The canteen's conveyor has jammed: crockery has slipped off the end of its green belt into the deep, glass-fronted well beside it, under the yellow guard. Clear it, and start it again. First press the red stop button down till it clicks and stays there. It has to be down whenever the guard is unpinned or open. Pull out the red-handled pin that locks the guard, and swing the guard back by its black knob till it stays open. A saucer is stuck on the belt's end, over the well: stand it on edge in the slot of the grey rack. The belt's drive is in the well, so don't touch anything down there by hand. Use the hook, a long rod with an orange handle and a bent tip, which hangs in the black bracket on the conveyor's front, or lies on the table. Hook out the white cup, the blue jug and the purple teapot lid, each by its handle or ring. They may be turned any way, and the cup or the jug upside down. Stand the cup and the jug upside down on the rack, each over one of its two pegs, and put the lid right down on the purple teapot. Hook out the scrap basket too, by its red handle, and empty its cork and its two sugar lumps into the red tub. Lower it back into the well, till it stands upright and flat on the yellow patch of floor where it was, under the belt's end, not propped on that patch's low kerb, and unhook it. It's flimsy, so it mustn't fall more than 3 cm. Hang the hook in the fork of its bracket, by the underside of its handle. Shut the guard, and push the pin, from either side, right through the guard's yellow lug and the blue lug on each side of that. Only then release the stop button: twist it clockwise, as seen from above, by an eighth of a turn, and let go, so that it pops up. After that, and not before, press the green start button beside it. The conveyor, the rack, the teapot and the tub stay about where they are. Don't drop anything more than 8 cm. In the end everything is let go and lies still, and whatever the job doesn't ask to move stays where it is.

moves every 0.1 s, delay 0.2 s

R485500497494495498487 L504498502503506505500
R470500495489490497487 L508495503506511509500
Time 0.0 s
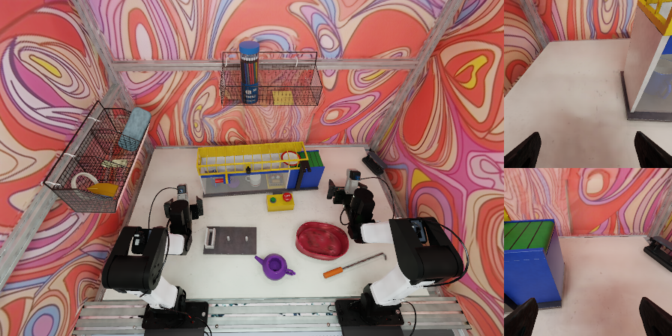C550 R590688387506524597600495495091 L436706376481539590598510517091

R472497496490491497493 L509496503506511509500
R464493497489488496487 L511494504507514511493
R461497495485488495487 L512489506510516513493
R469500494487490496493 L509490505509513510500
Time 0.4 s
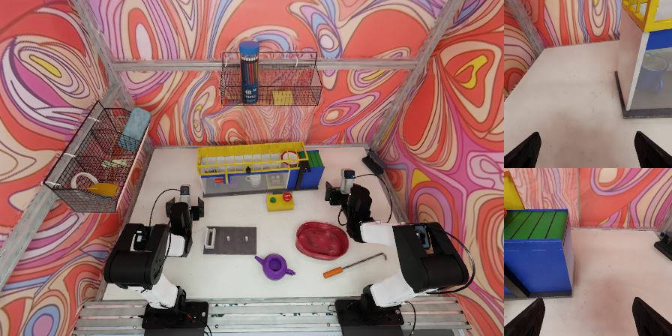C550 R585689386501531595600494501079 L438706376485536592598515511091

R466499492486488496487 L511490505510515512500
R464502490484488495487 L513487505511517513500
R469500492487490496493 L511489504509514511500
R465496491486488496487 L512488504510516512493
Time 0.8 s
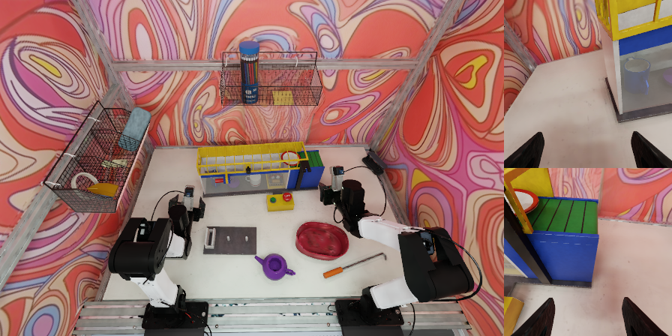C550 R574689385491544589599491514057 L441705378495528596597525498085

R464498489484487495487 L514487504511518513493
R470496491488489496492 L511491503509514511500
R465499490486488495486 L514491503509516512500
R465507487482487494487 L516488504511518514500
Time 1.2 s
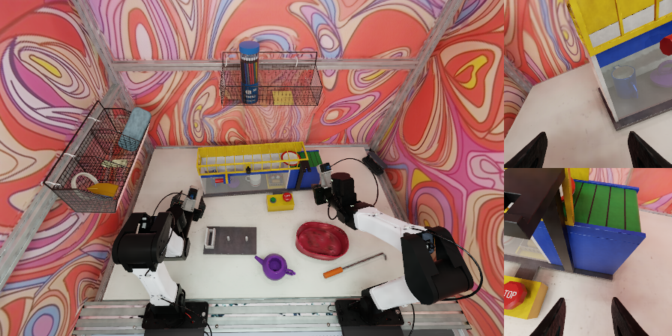C550 R563688384483556581596490527041 L443703379506521598592536487079

R470507490485489495493 L512490503509514511500
R468510490484488495487 L513489504510516512493
R467517489482487494487 L515486506512518513493
R460522492480484493484 L516486507513521516493
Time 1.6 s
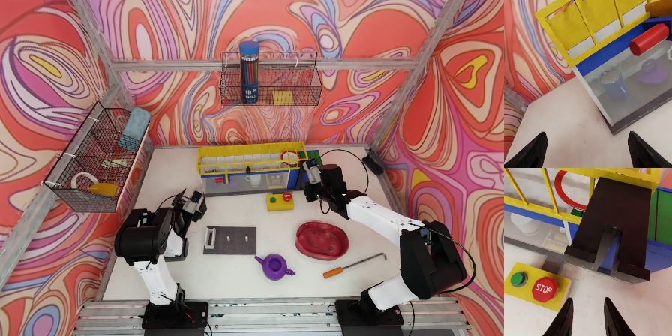C550 R553687383477565573592491537028 L446702380516517597586545478079

R458524492479482492490 L518488506513522517500
R472519490484487494500 L515490503510517513500
R483519489488490495496 L515492503510517513500
R490520488491493497500 L516493503510518514500
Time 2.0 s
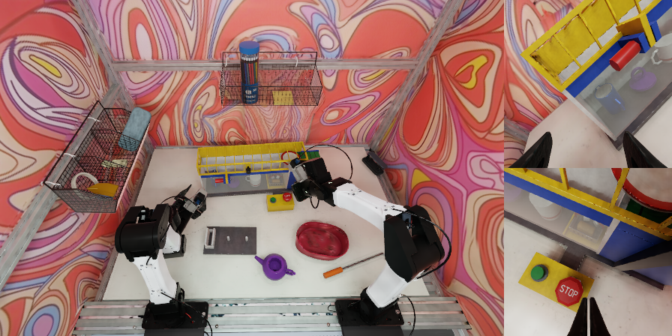C550 R542693383473577557586493550003 L449698382531510595576558469069

R491517493494495498500 L516493504511521515493
R491514496497496499500 L517494504511522516493
R492510498499497500500 L518497502510522517492
R494509499 L519501501509523517500
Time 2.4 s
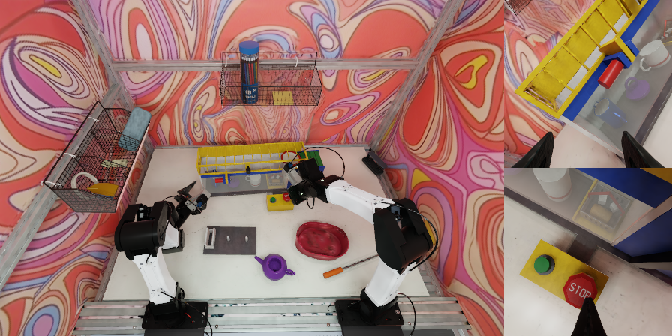C550 R539700381473584547582495557000 L453694384545505589562570465066

R494514499 L516503500509522516494
R495518497 L513505499508520515500
R495516497 L509508498506516511500
R495514497 L507509497506513509500
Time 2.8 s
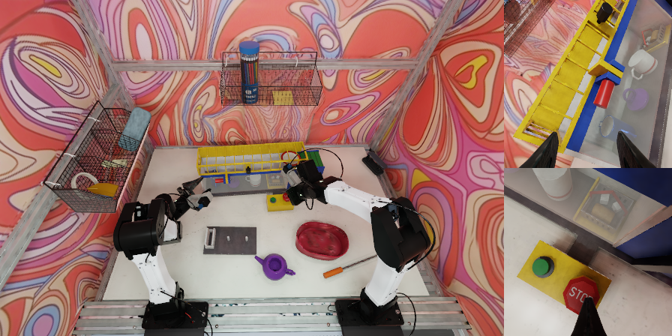C550 R538702381472584547582495557000 L459690386563502578539585466057

R495514497 L505510498506512508500
R496517495498498500500 L504508499507512508500
R497518494497498499500 L502505500506510507500
R498518492496498499500 L502505499509512508494
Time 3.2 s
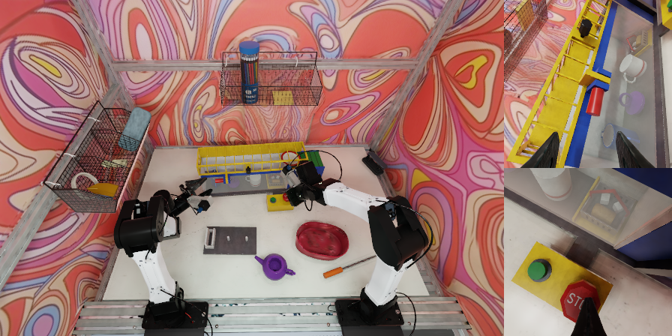C550 R538704382471582549582495557000 L461690386572503569526591469056

R499518491495498498500 L502507499512514509494
R500518490494498498500 L502508499514516510493
R500518489494498497500 L502507498517516511500
R500518489494498497500 L502504496519517511495
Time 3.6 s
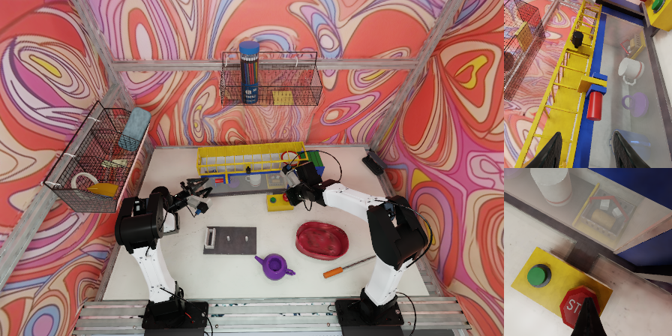C550 R537703383470581550582495557000 L462690386578501562517596476051

R500517489494498497500 L502504496519518512500
R500516489494498498500 L500505496513513508500
R500515489494499498500 L500506496506508505500
R501514489495499498500 L499509496500504502500
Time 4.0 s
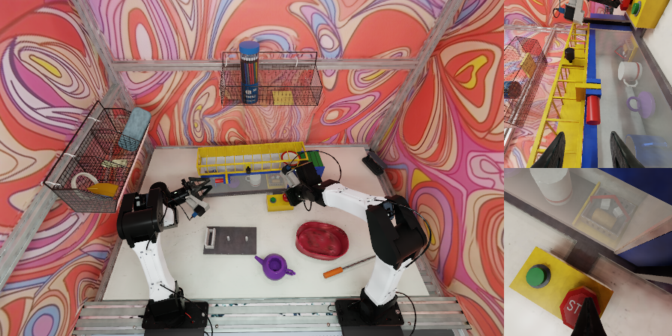C550 R537704383470581550582494558000 L463689387588500548502600496045

R501514489495499498500 L499510498498502500500
R501513489495499498500 L498509499497501499500
R501511490495499498500 L497508500497501499500
R502507491495499498500 L497506500496501499500
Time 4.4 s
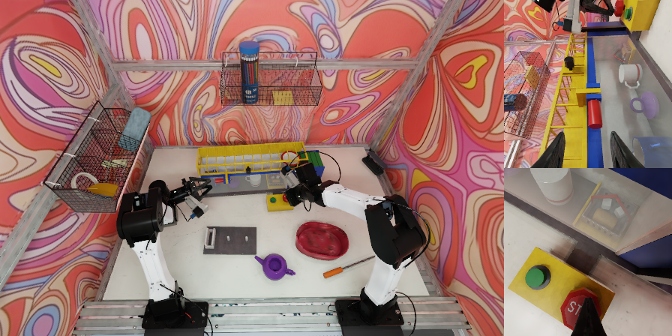C550 R537705383470581550581494558000 L464689386590500544499600502045

R502506492496500498500 L498502501
R502507492496500498500
R502506492496500498500
R502506492496500498500
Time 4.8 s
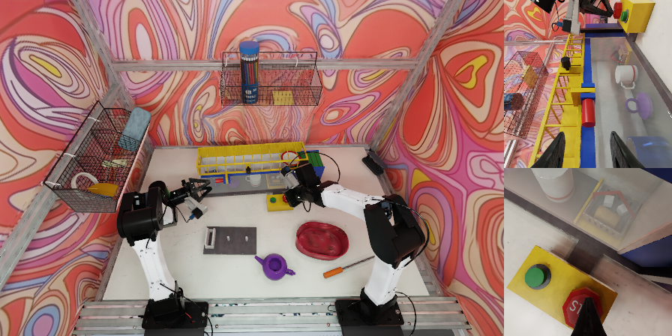C550 R537706383470581550581494558000 L463691385590501543499600500045

R502506492496500498500
R502507492496500498500
R502507492496500498500
R503506492496500498500
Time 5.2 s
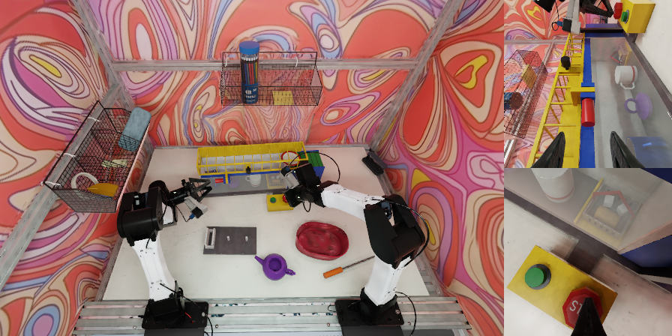C550 R537706383470581550581494558000 L463691386590501543500600499045

R502507492496500498500
R503498492496500498507 L508500503
R503490491496499498500 L514500506
R503489491496499498500 L513500506
R503485492496500499500 L515501507500499500495
R503482493 L513502508500498500495
R503478495 L512502509
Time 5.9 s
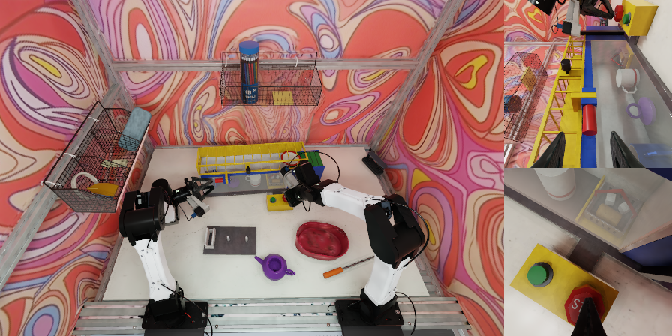C550 R536706382470583548581495559000 L466690386591501541500600499044

R503478498 L509502507
R502477500 L507502507
R502476503503501501500 L507502506
R501475504504501501500 L509502507
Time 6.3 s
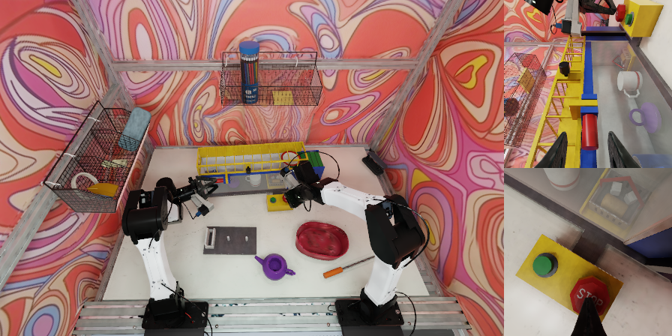C550 R537706380471586543580497560000 L470690388591501541500600498040

R501474505505501501500 L510502507
R501474506505501502500 L509502507
R501474507506501502500 L506502506
R501474508506501502500 L504502504
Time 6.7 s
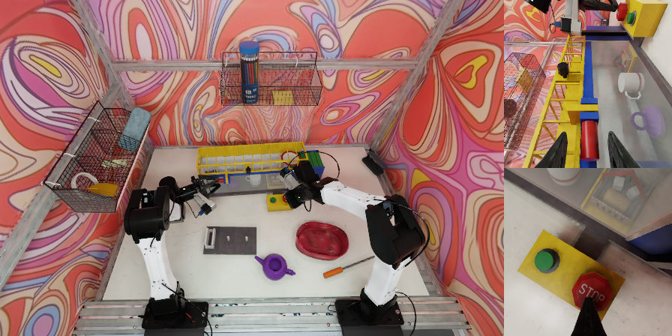C550 R537706379472587542580497560000 L472690389591501541500600498040

R501474508506501502500 L502502503501498501495
R501474508506501502500 L501502503501499501495
R500474510507501503500 L502502502502499501494
R497474514509501503500 L502501502502499501494
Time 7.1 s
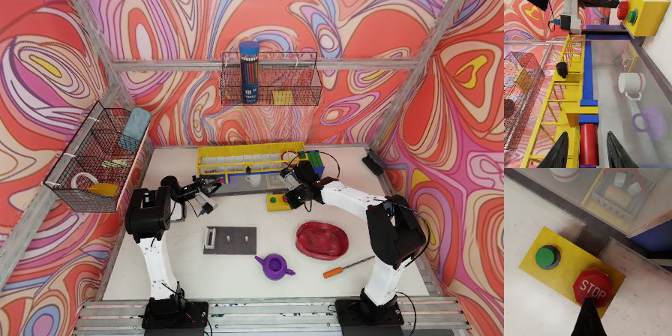C550 R537706377473588540580498560000 L473691389591501542500600497037

R496475517510501504500 L502501501502499501494
R496480516508501504500 L501501501501499501494
R497488513506501502500 L500501501501499500494
R498495508503501501500 L500500500500500500494
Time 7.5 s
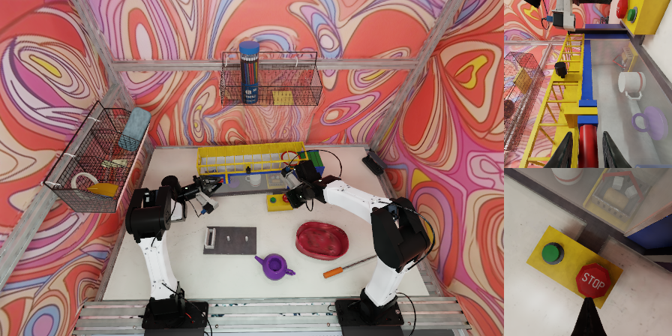C550 R538703377472587540580497560000 L473691390591501542500600498030

R499499504 L500500499500500500494
R501501502 L500499499500500500494
R500502500 L500499499500500500494
R501503500 L500499499500500500494
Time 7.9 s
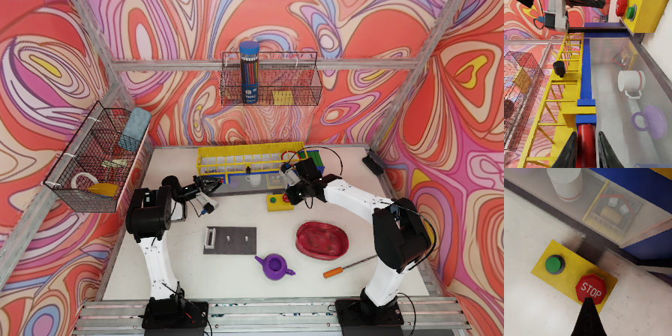C550 R536699379470584545580496560000 L473691390590501543499600499021

R500503499 L500499499500500500494
R501503500 L500500499500500500494
R500503499 L500500499499500500495
R501503499 L500500499499500500495
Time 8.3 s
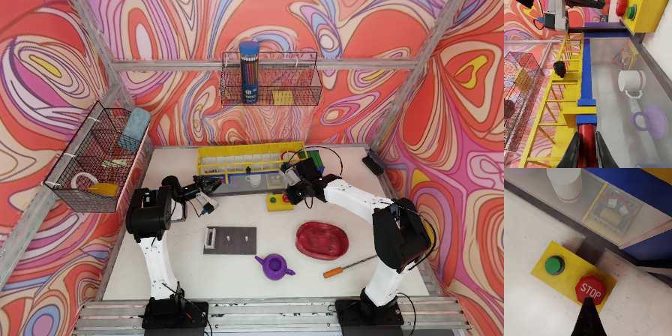C550 R536699380470584545580496560000 L473691390590501543499600499016

R500503499 L500500499499500500507
R501503499
R500503499
R500503499
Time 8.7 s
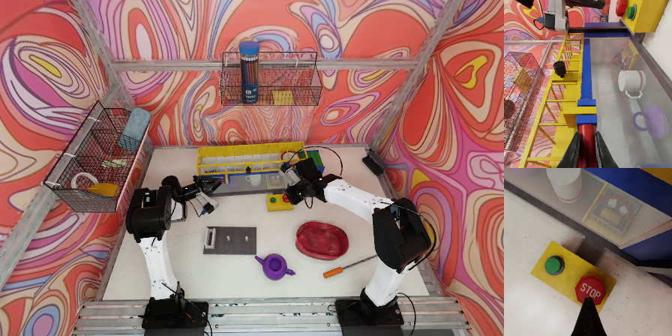C550 R536699380470584545580496560000 L473691390590501543499600499015

R500502499
R501502499
R501502499
R500502499
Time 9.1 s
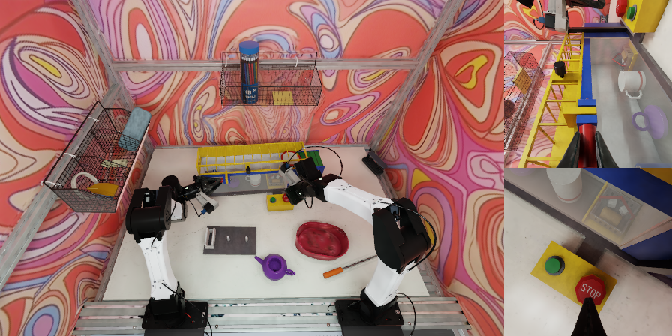C550 R536699380470584545580496560000 L473691390590501543499600499015

R500502499
R500502499
R501502500
R501502500
R501502499
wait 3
R488492500504503502514 L492500500
R476483500508506503508 L485500499
R470477502511508505500 L483500499
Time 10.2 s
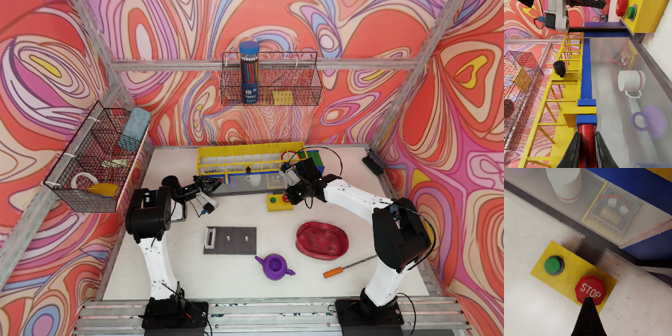C550 R536699380470584545580496560000 L473691390590501543499600498015

R463470503515510507504 L477500498
R464464507519514508506 L475500498
R475466509517513507500 L480500499
R476465510518514509507 L478501498498500498500
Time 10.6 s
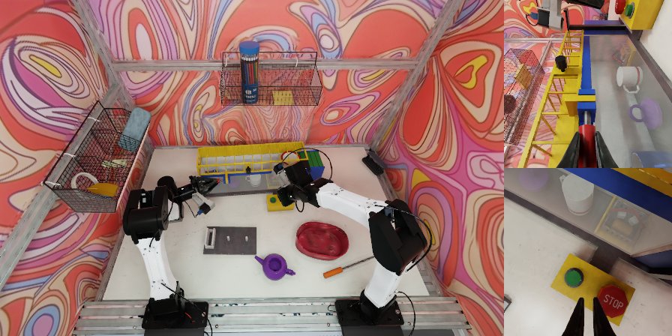C550 R529697378472582550583494556009 L470691390590501544499600498015

R477464511520516510507 L475502497496498497500
R474463511523518511510 L474505495491495494500
R470465509524518511507 L475510493486492491500
R472469510523518511511 L479512492482490488500
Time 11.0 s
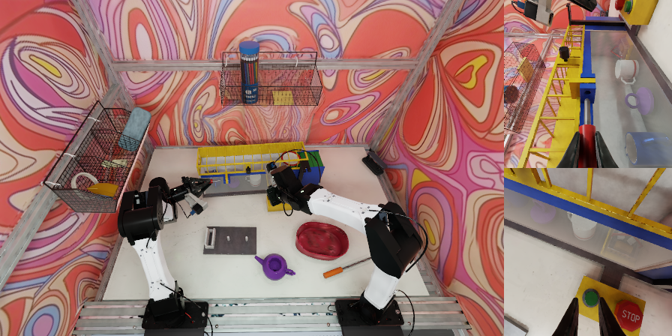C550 R518690380475570567589490544020 L461691389589501546501600495015

R476474511523520510507 L480512494481488487500
R477474512523520511510 L478511496481487487500
R475467512524520512507 L476510498481486487500
R474461512525520513511 L475510498482485487500
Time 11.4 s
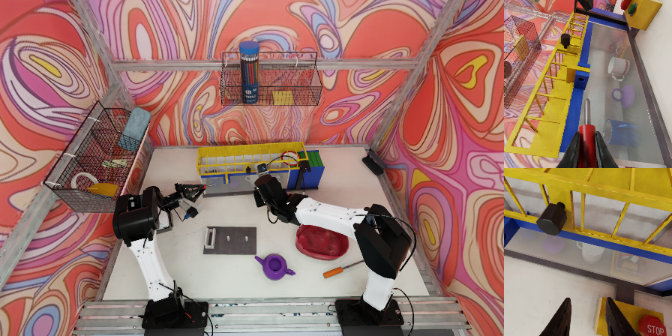C550 R508686380481555581595489530033 L455695385585502553513596477015

R474459511526520514507 L475509498482485488500
R484466508519515511500 L475507498482485488500
R495475505513511509500 L475505499482485488500
R504479504508508506500 L477502500483485488500
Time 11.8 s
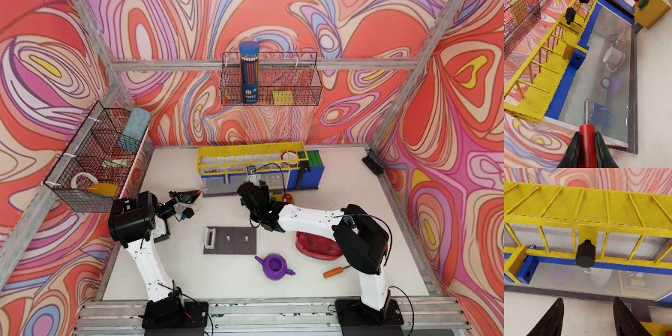C550 R500681382489538592598490515045 L450700382578505563527588461015

R503482504506505505500 L478502502483485488500
R502485503505504504500 L481504504482485488500
R500487503504503504500 L482505506481485488500
R500489502503502504500 L485505509481485488500
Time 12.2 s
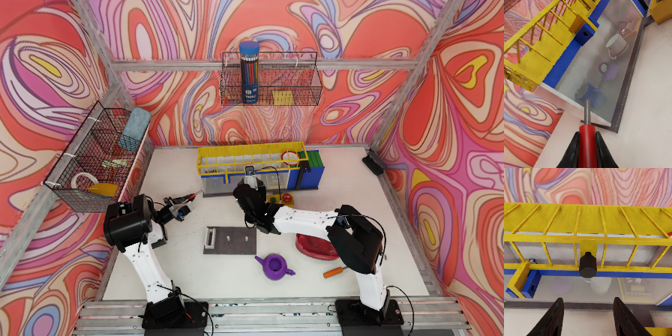C550 R498678383495530595599493508045 L444705380569510572543574448015

R499493501502501502500 L487506510481485488500
R500498500 L489508511481485487500
L491508512481485487500
L492507513481485487500
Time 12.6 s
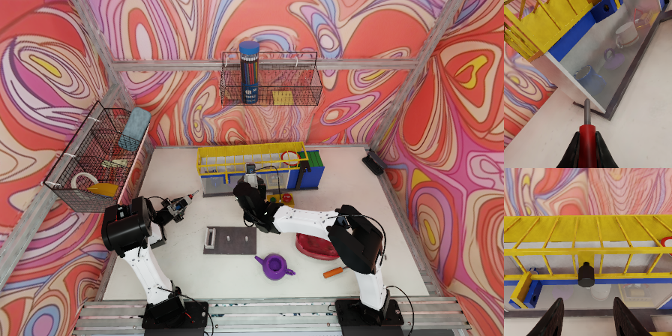C550 R499675384496527596600496505045 L440708381560518578558557441015

L493505514481485488500
L491503516482484488500
L490502518483484489500
L489502519483484489500
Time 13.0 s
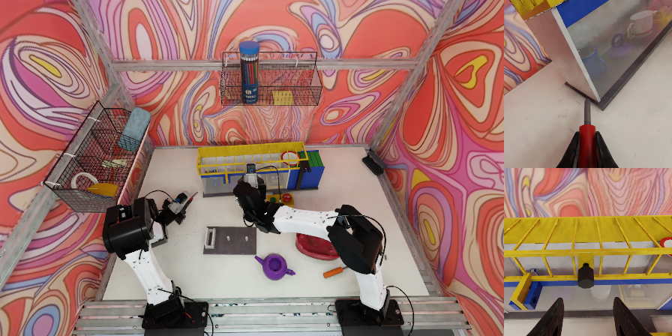C550 R499674384497526597600496504045 L439714381552532580574531440015

L489501519483484488500
L490503518486486490500
L491503516489488491500
L493503515492490493500
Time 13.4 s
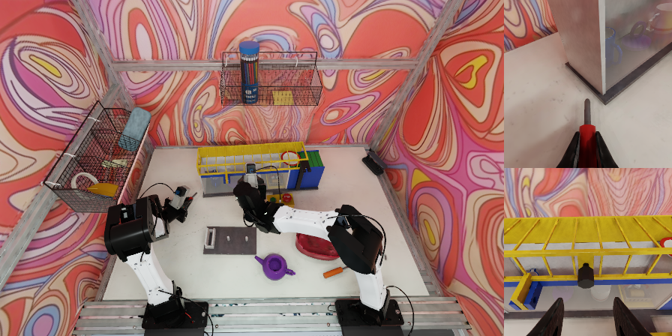C550 R499674384497526597600496504045 L438718383545542579583512446015

L494500514496493496500
L495500513500495498500
L495501512502497499500
L495503512503498500500
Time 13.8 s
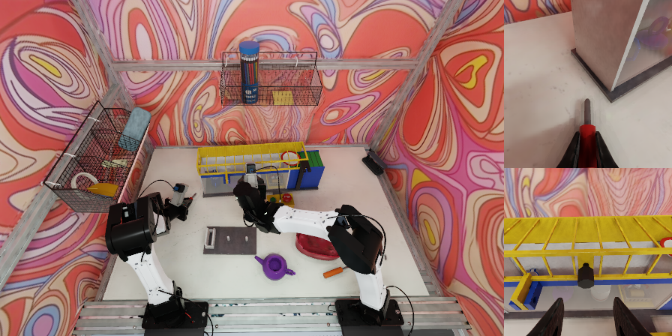C550 R499674384497526597600496504045 L437722384541550576589498454015

L496503513504499501500
L496501514506500501500
L496498514506500501500
L496498513505500501500
